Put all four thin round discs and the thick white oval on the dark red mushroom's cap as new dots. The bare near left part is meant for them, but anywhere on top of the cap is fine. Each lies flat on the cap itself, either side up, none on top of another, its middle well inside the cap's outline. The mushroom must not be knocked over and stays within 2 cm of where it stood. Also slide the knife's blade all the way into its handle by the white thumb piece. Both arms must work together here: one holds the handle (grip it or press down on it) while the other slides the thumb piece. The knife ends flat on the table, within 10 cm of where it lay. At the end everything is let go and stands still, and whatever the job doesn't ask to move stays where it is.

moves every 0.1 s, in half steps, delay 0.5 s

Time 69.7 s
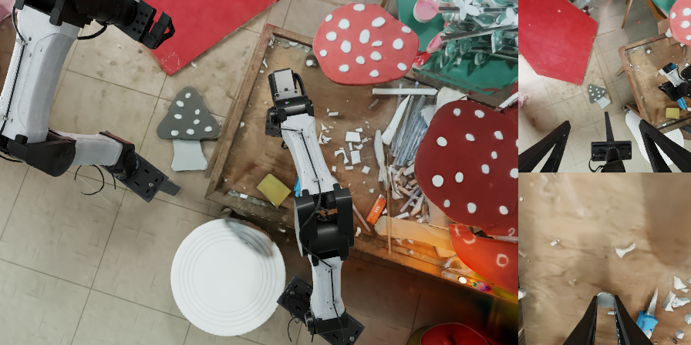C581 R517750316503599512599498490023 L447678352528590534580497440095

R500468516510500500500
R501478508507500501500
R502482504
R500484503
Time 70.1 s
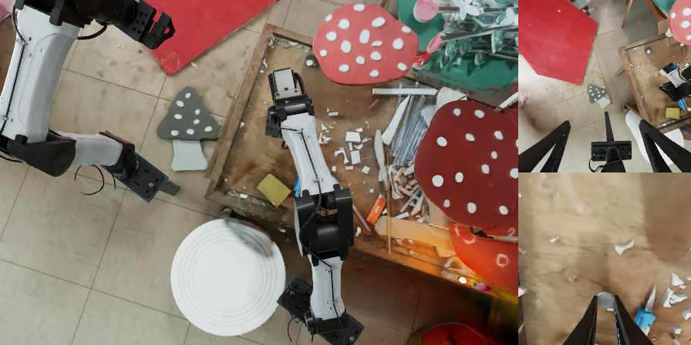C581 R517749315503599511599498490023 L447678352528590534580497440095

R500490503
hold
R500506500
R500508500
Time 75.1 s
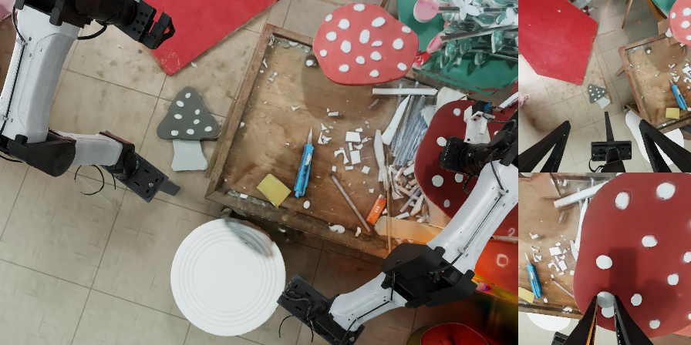C581 R603714289497598519596508474023 L447678352528590534580497440095

R492514507501500508500
R479496504501500506500
R466476504501502506500
R440470498499506502500
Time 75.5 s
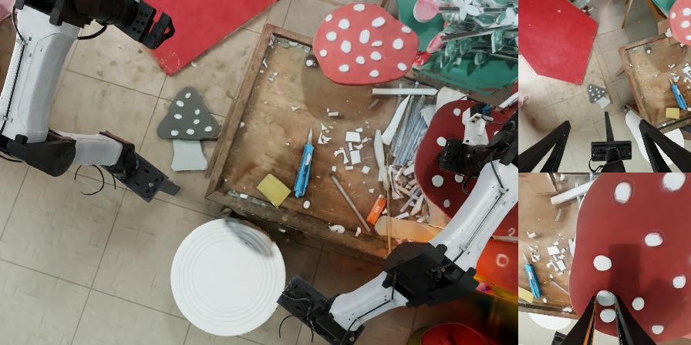C581 R603716289495598518596510473033 L447678352528590534580497440095

R414464492498508499500
R399462491498508493500
R405468490502510488500
R418484490502512488500
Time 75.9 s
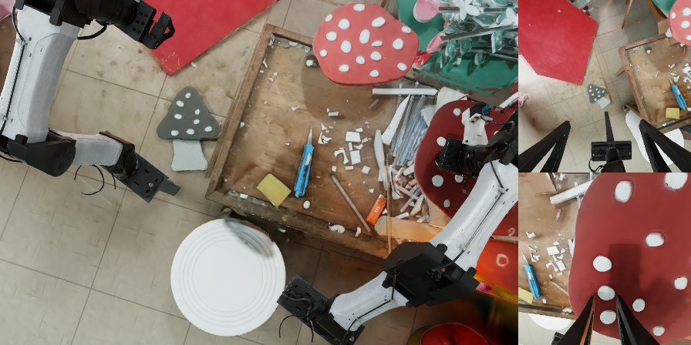C581 R603716289495598518596510473030 L447678352528590534580497440095

R422502486500514490500
R453502495502512491500
R451506494502512491500
R448510491503512490500
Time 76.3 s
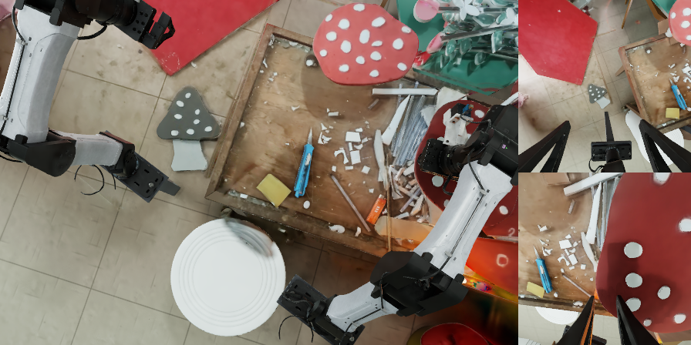C581 R590713287496599516596509473030 L447678352528590534580497440095

R429518483502512491500
R445506492503510493500
R451508494506512492500
R451516491506514492500
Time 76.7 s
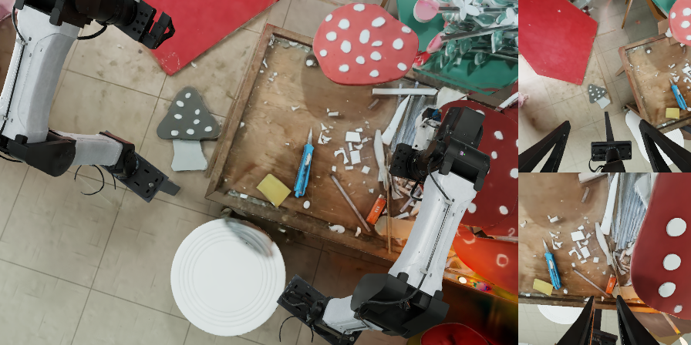C581 R577713284499599514595505470030 L447678352528590534580497440095

R438528478502512494500
R449514490504508495500
R454516491505510494500
R453524488505512494500
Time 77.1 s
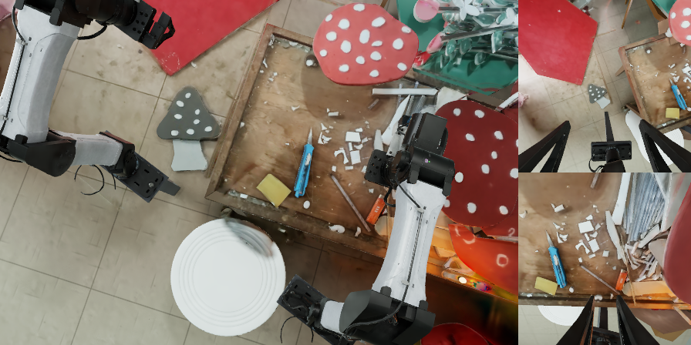C581 R566716282503599514595501468030 L447678352528590534580497440095

R438536478504512495500
R453522488504510495500
R458522489505512497500
R458528489507512495500
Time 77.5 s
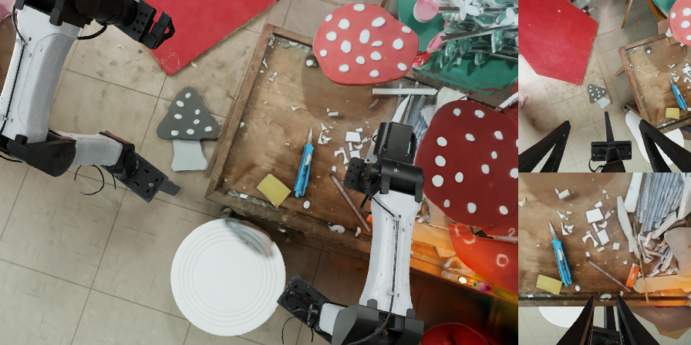C581 R557721278505599513594500467030 L447678352528590534580497440095

R442542476505510497500
R457528486504508498500
R462530490507510498500
R464532494508512499500
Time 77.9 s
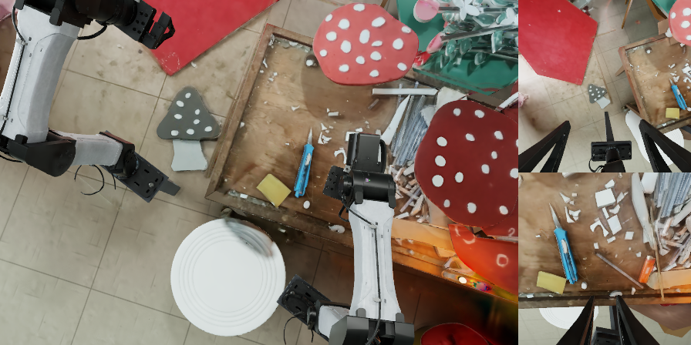C581 R548726274506599512594498465030 L447678352528590534580497440095

R457542483507510498500
R459536487506508499500
R473530496507508498500
R483524502507508498500
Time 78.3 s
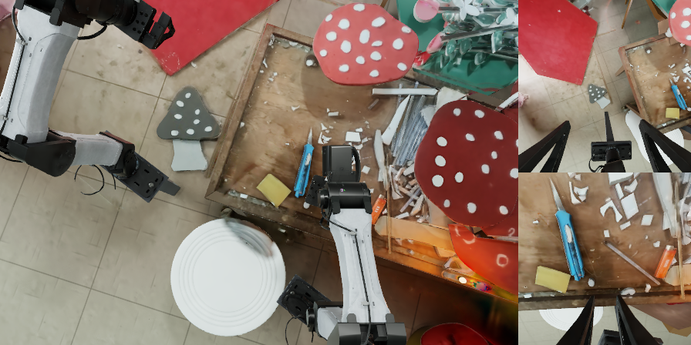C581 R540732270507599511593497464030 L447678352528590534580497440095

R489522501507508498500
R490520500504506498500
R492518501504506498500
R492518501503504497500
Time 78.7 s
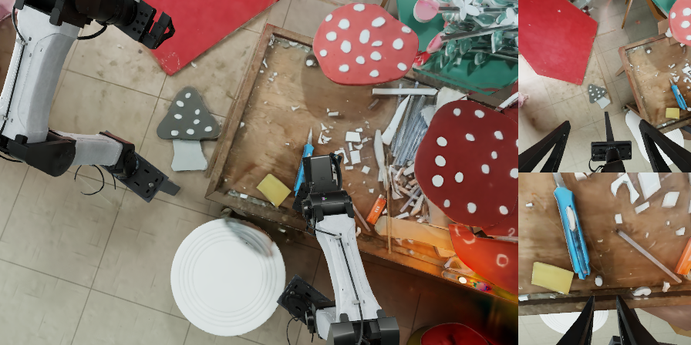C581 R532740266507599511593498463030 L447678352528590534580497440095

R493520499
R494520495
R495522496
R498518496
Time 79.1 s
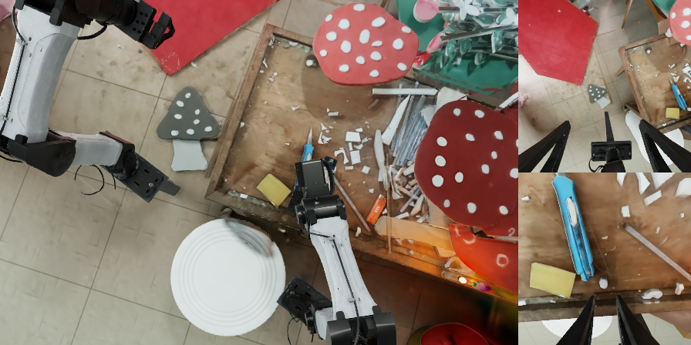C581 R530743266507599513592499461030 L447678352528590534580497440095

R500514497
R503512497
R504510495
R504512495
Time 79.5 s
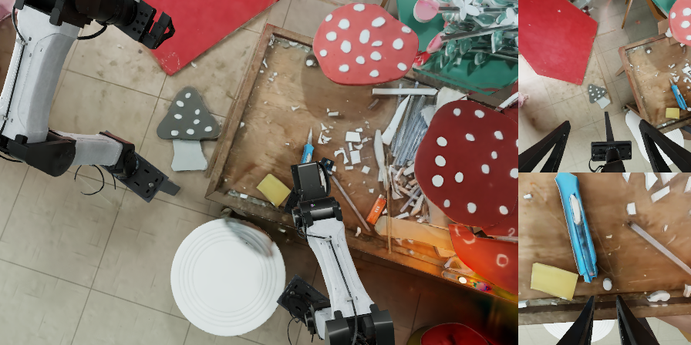C581 R529744266506599515592500461030 L447678352528590534580497440095

R504510495
R502510494
R501506496
hold
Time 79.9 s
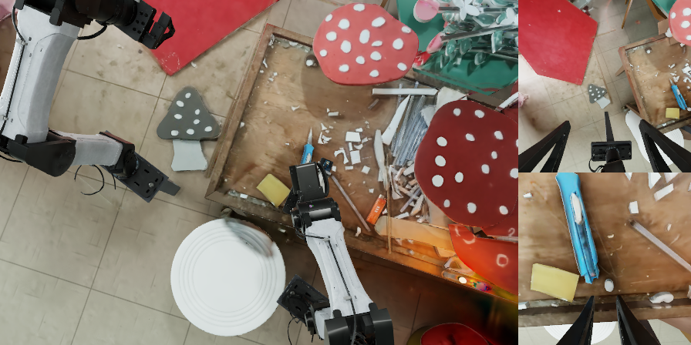C581 R529745266506599515592500460030 L447678352528590534580497440095

hold
hold
hold
R503514500
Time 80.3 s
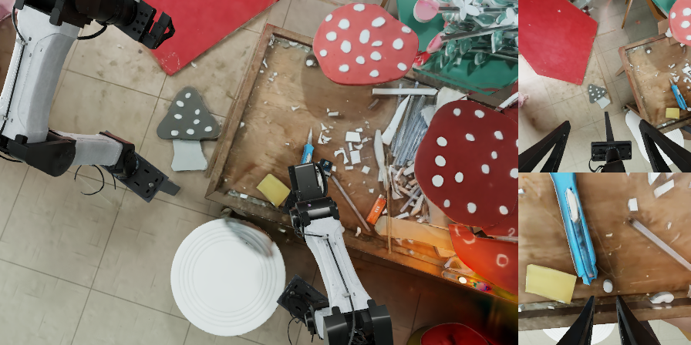C581 R529746265508599514592498460030 L447678352528590534580497440095

R507530501
R506536499
R505532504
R502518510
R501512511506500502500
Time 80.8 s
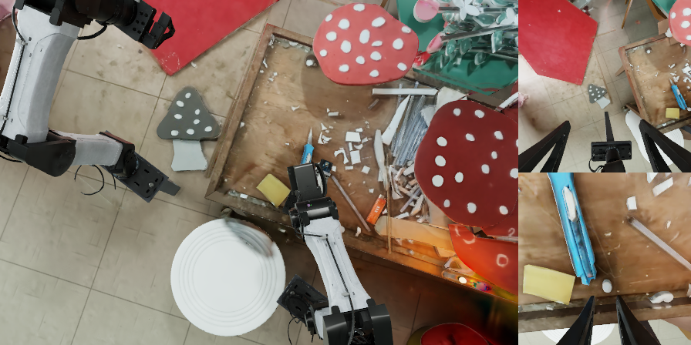C581 R529746265509599514591498459030 L447678352528590534580497440095

R501508508
R502508504
R502504504
R502504504
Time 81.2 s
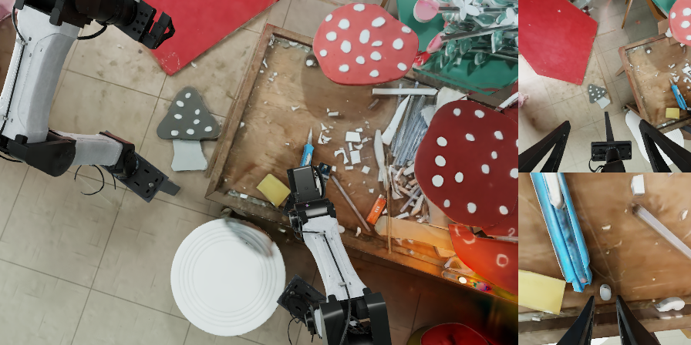C581 R529752264509599512591496459030 L447678352528590534580497440095

R503504503502500501494
R503504503502500501494
R503502503502500501489
R504502498500500500489
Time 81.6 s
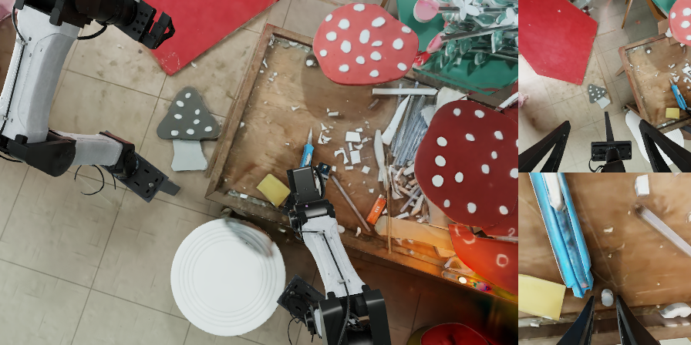C581 R529753265509599514591497459030 L447678352528590534580497440095

R505502497498500499489
R507502495497500500491
R506492492496500499493
R506482492497500497493
R506460492497500497495
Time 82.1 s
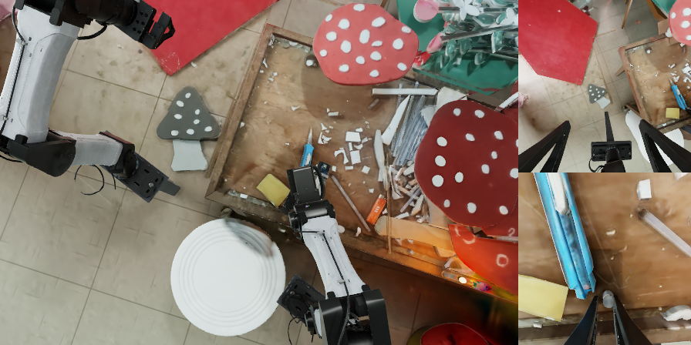C581 R529753266508598516591499459016 L447678352528590534580497440095

R505436497497500497504
R503438503
R500446513
R501466506
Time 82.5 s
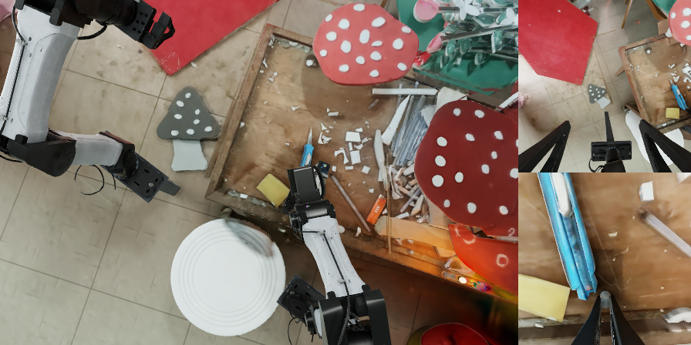C581 R529753266507598516592500460013 L447678352528590534580497440095

R500476503
R499476507
R498474512507500501500
R497476513507500501500
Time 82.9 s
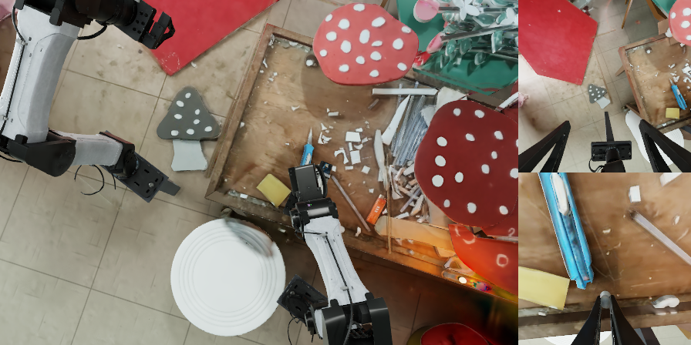C581 R529748265508599513591498460013 L447678352528590534580497440095

R498482512507500501500
R498492506
hold
hold
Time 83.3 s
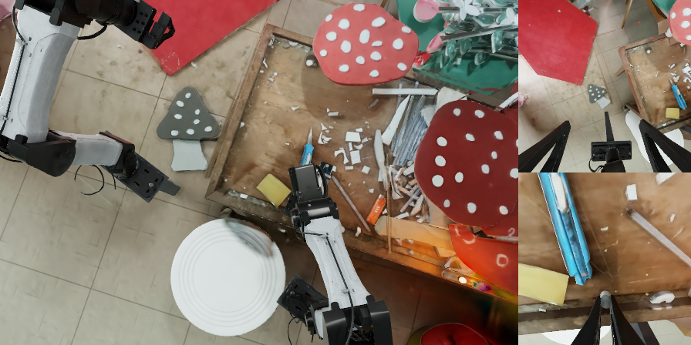C581 R530747264509599511592497460013 L447678352528590534580497440095

hold
R510476503
R523452506
R541432513501500498500
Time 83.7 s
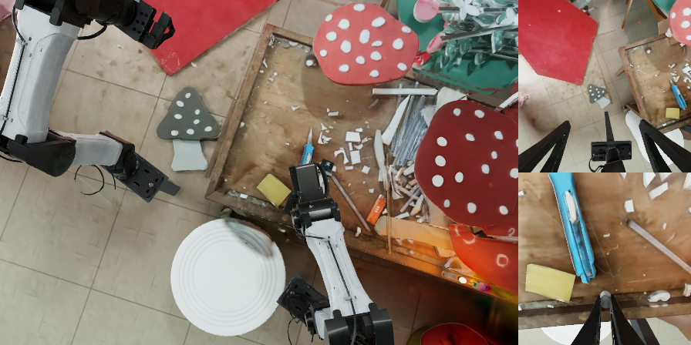C581 R530745265508599514592498460013 L447678352528590534580497440095

R553428514501498496500
R557436505497494495500
R541462494493494497500
R545466495493492497500
R551462500494492498500
R564450510497494497500
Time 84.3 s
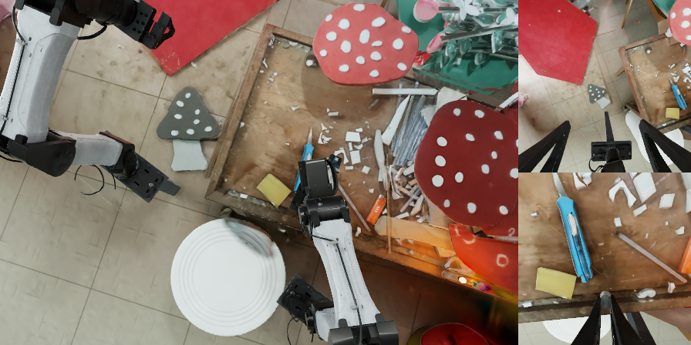C581 R534737268509598517591499458013 L447678352528590534580497440095

R546464509497494500500
R544472510496492502500
R548480508493490502500
R563474515495492503500
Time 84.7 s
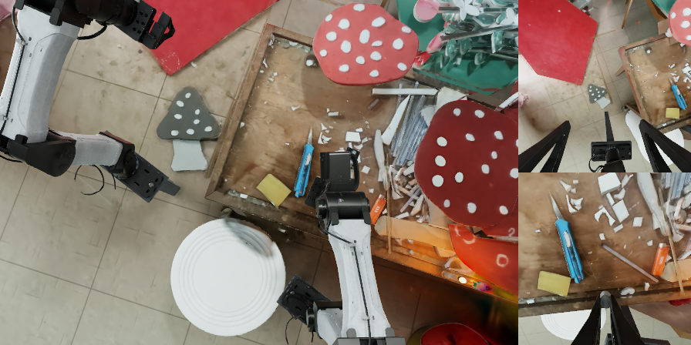C581 R542729269511598516591496459013 L447678352528590534580497440095

R544482512496492505500
R543486514497490507500
R547488515495490509500
R561484523498490509500
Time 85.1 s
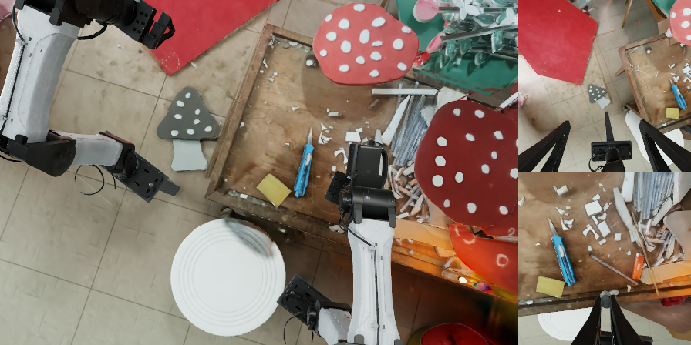C581 R552721272514597518591495458013 L447678352528590534580497440095

R546492519497492507500
R543494520498490509500
R548496521497488510500
R561494529501490511500
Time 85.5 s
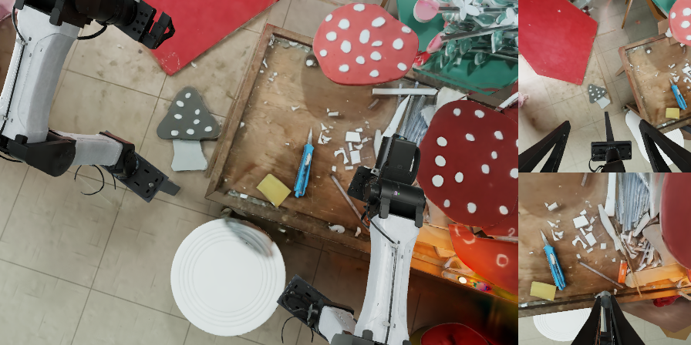C581 R562715274515597518591494459013 L447678352528590534580497440095

R549500522500492510500
R545504521501490511500
R548506523500490513500
R565504532503490513500
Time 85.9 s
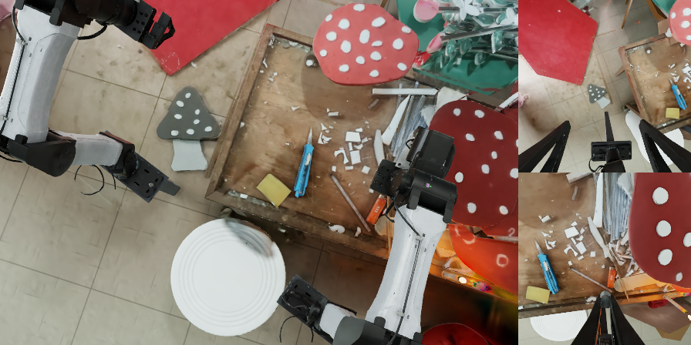C581 R573711277514597519591494459013 L447678352528590534580497440095

R551508526501492511500
R548516523501492514500
R548518526503490515500
R563518533505490517500
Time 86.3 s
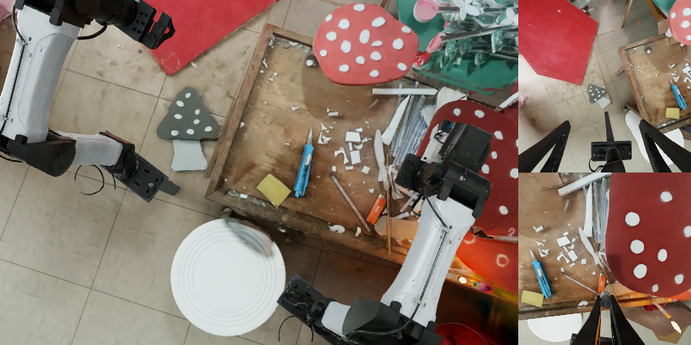C581 R584708279513597520592496460013 L447678352528590534580497440095

R550522525503492515500
R546532522503492515500
R544538525503492518500
R560540533506492518500
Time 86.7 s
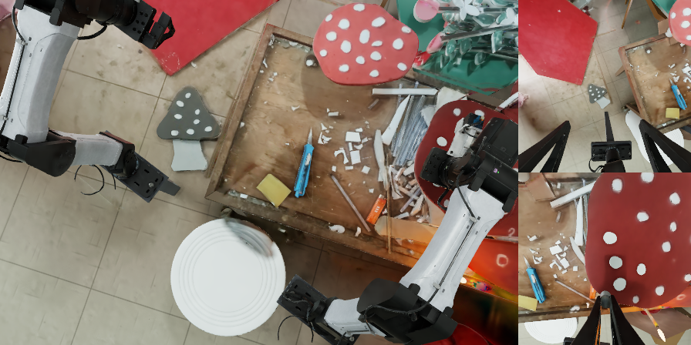C581 R595707282512597521592497461013 L447678352528590534580497440095

R545538526505492517500
R535554518502494517500
R525562517502492517500
R515560520503494515500
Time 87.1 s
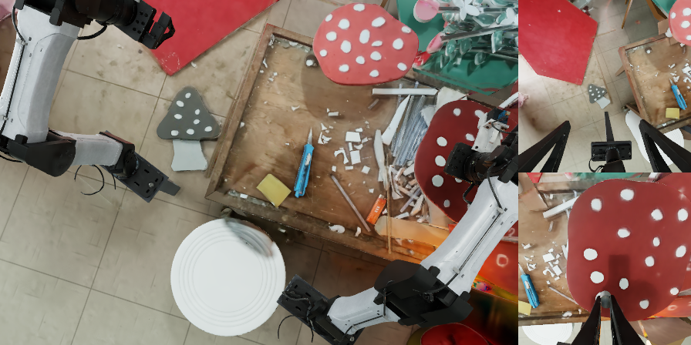C581 R607708286509597523593501462013 L447678352528590534580497440095

R505558519504494514500
R497544513504496511500
R496538515505496509500
R496528515507496508514
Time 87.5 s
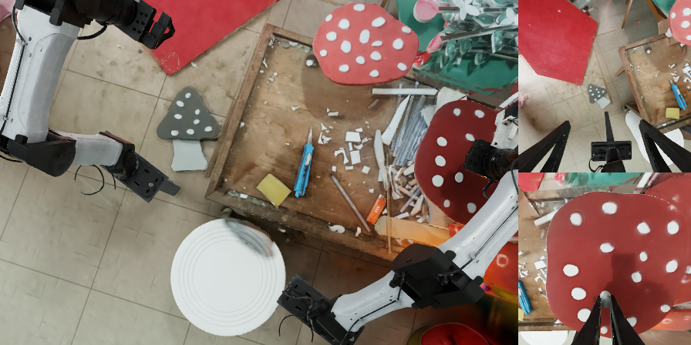C581 R617711288506597524593503463013 L447678352528590534580497440095

R496524515507496508510
R494520513507498508506
R494518513507498508500
R481498511508498506500 L513516493496500499500
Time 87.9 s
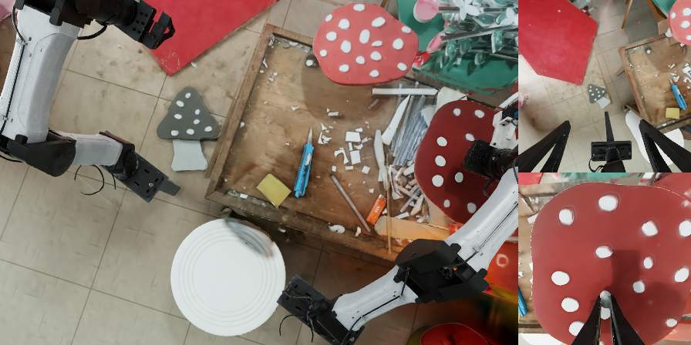C581 R618717289503597523593506464013 L447678352528590534580497440095

R468474508509498505500 L528532484493500499500
R443460500513498500500 L539552475484502497460
R426442497519498495500 L541560471479502494460
R410434497523496493500 L537558473478500490460
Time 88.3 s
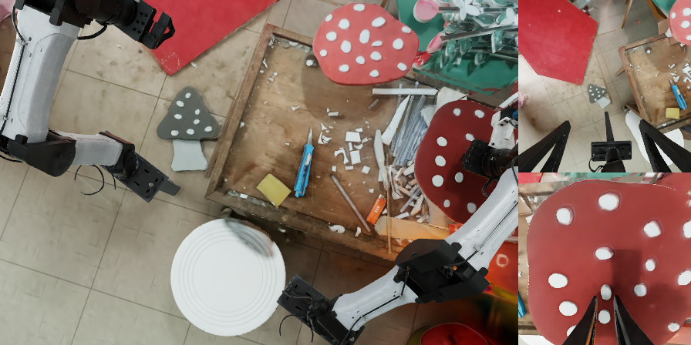C581 R618718289503597524593506464023 L447678352528590534580497440095

R410442510527496489500 L541560471476502488460
R413462512527498489500 L546560468474504487460
R413482509525500492500 L549562465474504487473
R445488514521500494500 L537544476480502489490
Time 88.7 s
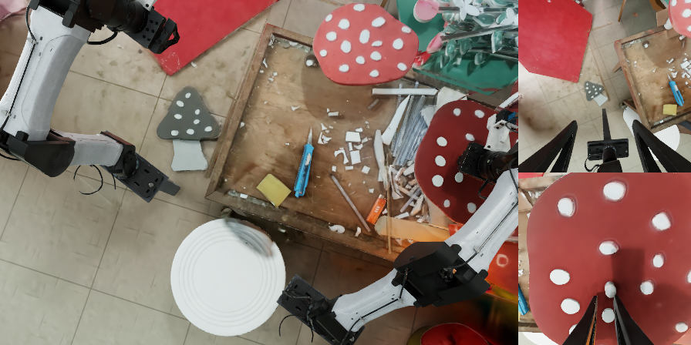C581 R614718287501597523593508464023 L451684349528592527578494438066

R447490514521502494521 L539548477479504491500
R442494512522502492521 L543552476478504490500
R419502502521500494512 L548568466472506490500
R440492508519500492500 L537554473476504491500
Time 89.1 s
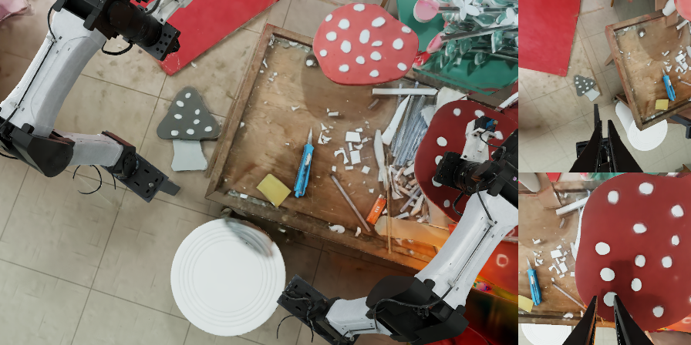C581 R597711283505595532594506468023 L456696343532594513577483438000

R448490510520502491500 L540550476478506490500
R447500509522504489500 L546550475479506488500
R426514499519504492500 L552564465475510490500
R445504504516502493500 L541550471479506491500
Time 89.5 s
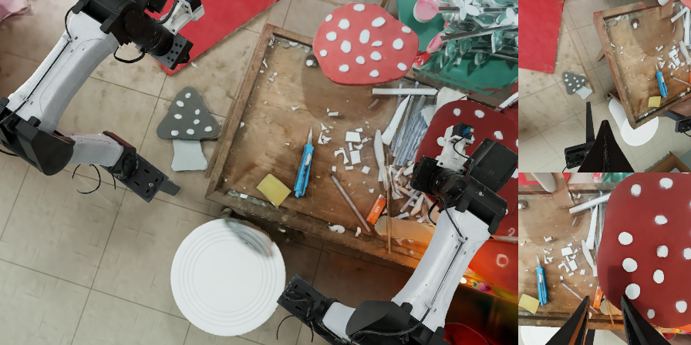C581 R588711281507593537595506469043 L460702340534594504575475439000

R452500508520504491500 L544548474479506491500
R450508508522506492500 L550546473479506488500
R429522499520504491500 L558558467473510489500
R449510505518504494500 L542548470478508492500
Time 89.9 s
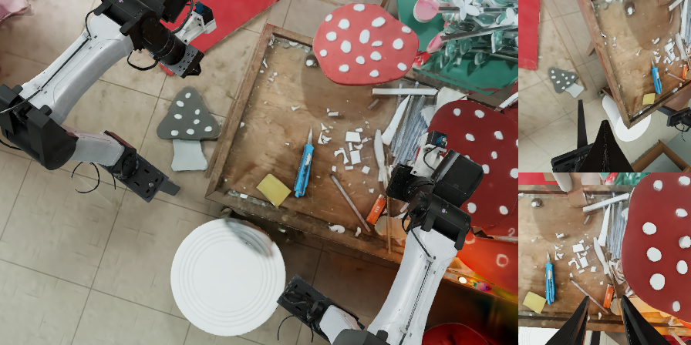C581 R577712279509590543595504470043 L465711336537592493572467439000

R454508509521506494500 L548544472479508491500
R454514509523508493500 L554540472479508488500
R435526501522506492500 L565550465476512488500
R451514507519506495500 L547544471478508492500
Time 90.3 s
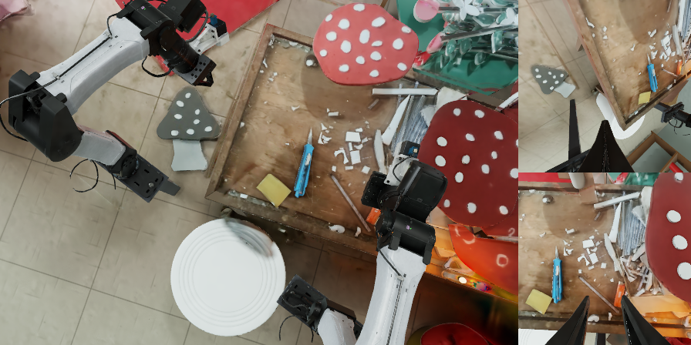C581 R566715277512587548596502472043 L471719333540590483568459440000

R458512510522508495500 L549538471478508492500
R456518510525510494500 L557534471478510490500
R438530501523508493500 L570540467476512488500
R454518506521506496500 L557528474480510489500
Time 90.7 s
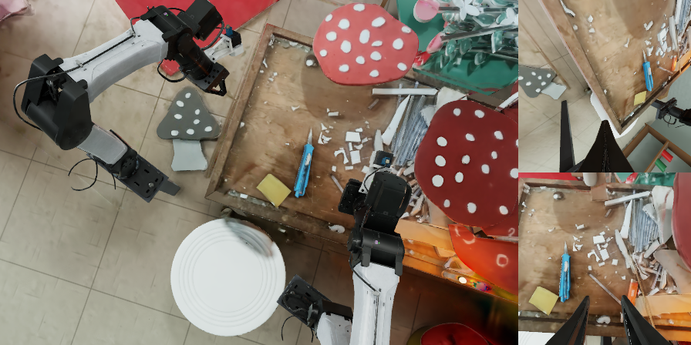C581 R555720274514584553596501474043 L479726330542587474564451440000

R463514511524510496500 L563516482482510488500
R462520513527512496500 L574510485481510485500
R442534508528508494500 L585518481479514485500
R458520510525508497500 L562516478480512489500
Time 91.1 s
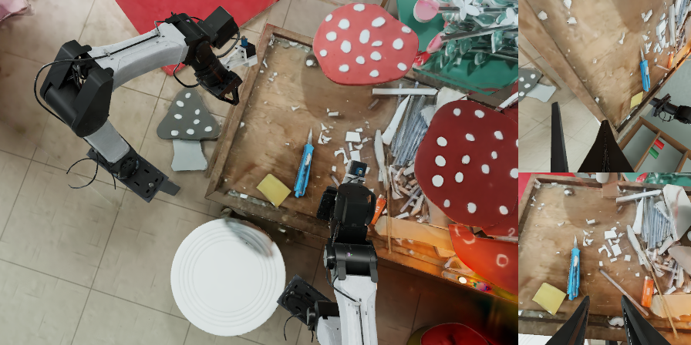C581 R545725272515580557597499476043 L486733326542583463559444442000

R466522516527512499500 L560514477480512489500
R468522520528514500500 L560506479479512488500
R460532514524510499500 L566508479480514486500
R464528512523508500500 L557510477480514489500
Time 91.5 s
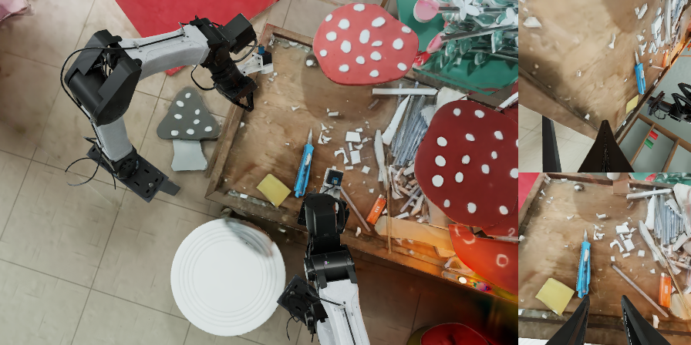C581 R536731271517577562597497477043 L496738324544578455553437443000

R479508516524510502500 L537506476483512492500
R488504521523510503500 L530504478487510494500
R491506521519510502500 L523506478488508496500
R492510519514508501500 L522510476488508498500
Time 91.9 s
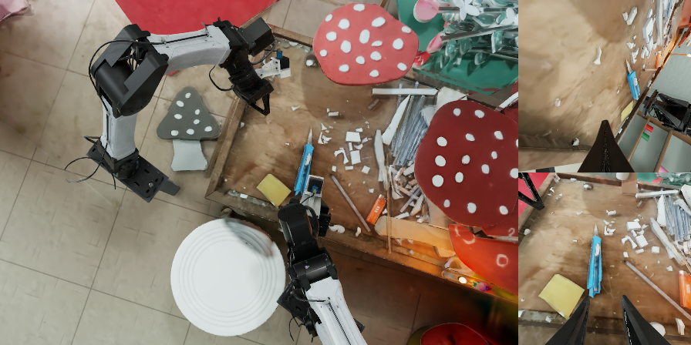C581 R529738270518572567597496478044 L506741323545573448547431445000

R492510514512506502500 L519512477488506498500
R493508512512506502500 L519510479488506498500
R494508511510504503500 L519508482490504497500
R492512509509504502500 L521508484491504498500
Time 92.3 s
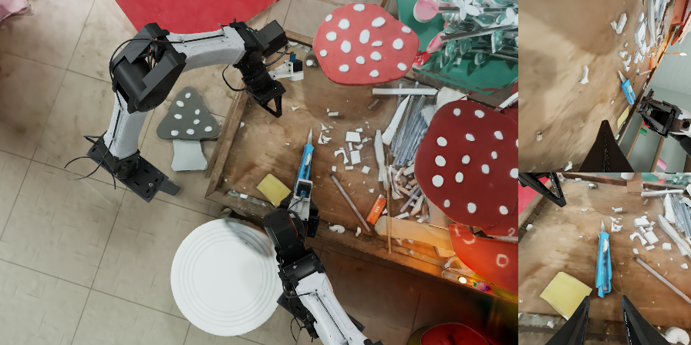C581 R525743270520568571597496477044 L512743322545569443542427446000

R494512508509504502500 L519508482491504498500
R495506506509504502500 L515506484490502500500
R497502503509504502500 L508506486490502500500
R499496504509504502500 L504504488492502501500
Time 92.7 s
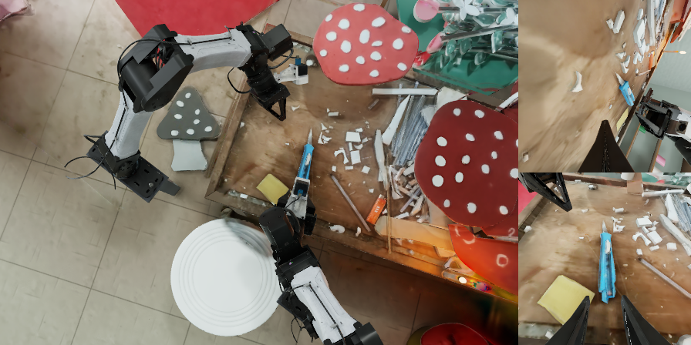C581 R524745272521566572597496476044 L515744320544567441540426446000

R500498503507504501500 L504504488492502501500
R502500501506504499500 L504504488492502501500
L503504487492502501500
L502504488493500502500
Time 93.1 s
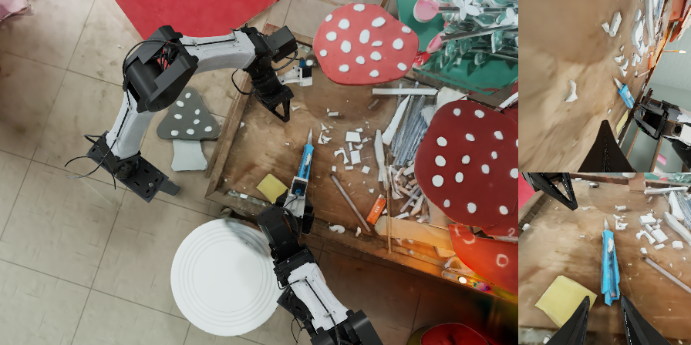C581 R523747273521566572597497475044 L517745320544567440539425446000

L499500492493500502500
L499498494
hold
hold
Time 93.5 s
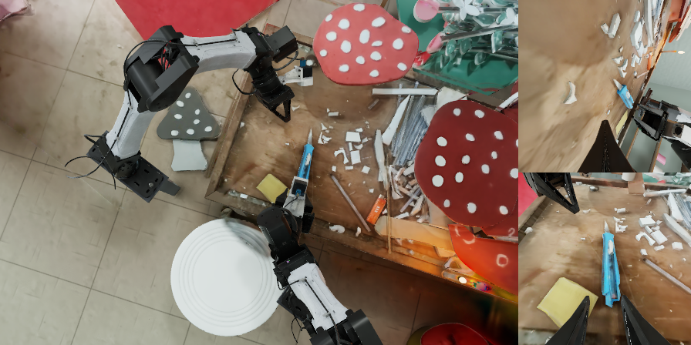C581 R523746273521565574597498475044 L518745319545566439538425446000

hold
hold
hold
R508508506
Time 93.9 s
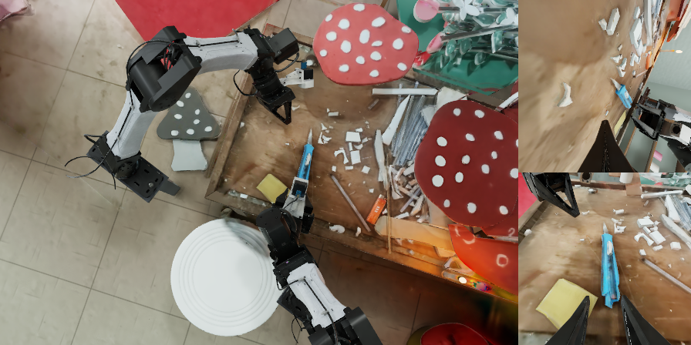C581 R523746273522563574596498473044 L518745318544564437538423449000

R514516514
R519522515
R514520514
R503514515500494503500
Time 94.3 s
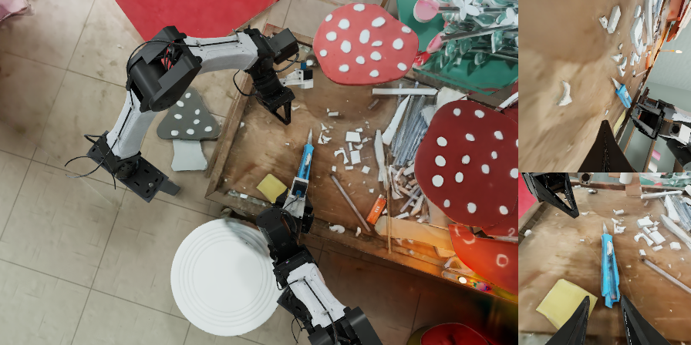C581 R523746273522563574596498473044 L518745318544564437539423449000

R496508517502494504500
R495504516502494504500
R496506512500494503500
R497504507499494504500
